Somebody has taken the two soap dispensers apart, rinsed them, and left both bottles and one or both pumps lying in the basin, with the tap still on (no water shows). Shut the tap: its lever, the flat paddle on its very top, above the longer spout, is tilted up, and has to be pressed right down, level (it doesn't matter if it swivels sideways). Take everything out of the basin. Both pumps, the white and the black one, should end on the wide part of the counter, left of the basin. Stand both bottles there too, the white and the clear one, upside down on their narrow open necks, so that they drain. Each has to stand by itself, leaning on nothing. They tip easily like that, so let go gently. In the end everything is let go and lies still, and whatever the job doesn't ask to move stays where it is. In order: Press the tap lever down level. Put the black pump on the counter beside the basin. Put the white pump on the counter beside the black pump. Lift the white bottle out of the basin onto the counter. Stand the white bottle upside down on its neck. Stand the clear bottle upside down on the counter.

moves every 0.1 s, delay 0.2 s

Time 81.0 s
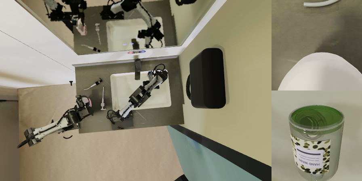C584 R529830293468593481594534508091 L404801259492587549598499518051

L496504496497500502490
L496504496497500502490
R496508498 L496504496497500502540
R492516496 L496504496497500502540
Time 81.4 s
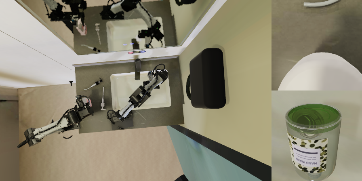C584 R530830293469593481594533508091 L404801259492587549598499518051

R487529493499499501500 L497502498499500502529
R482538489 L498498501501500500505
R483538491 L500497502
R486536493 L500497502
